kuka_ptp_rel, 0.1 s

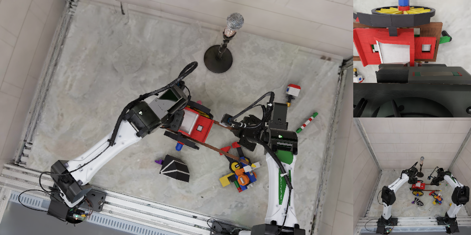R joints 6 105 90 -65 -29 -71, 370 -185 155, 9 49 -87, -98 19 0, 10. L joints -35 114 111 -66 7 -29, 363 20 188, 20 -30 -93, 18 95 -27, 6. Camera 236 -15 1139, 13 3 -99, 24 -97 0

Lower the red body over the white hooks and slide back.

R: GRIP(0.0)
L: PTP_REL {A1 -0.12, A2 0.03, A3 -0.57, A4 0.63, A5 -0.05, A6 -0.14}
L: GRIP(0.0)
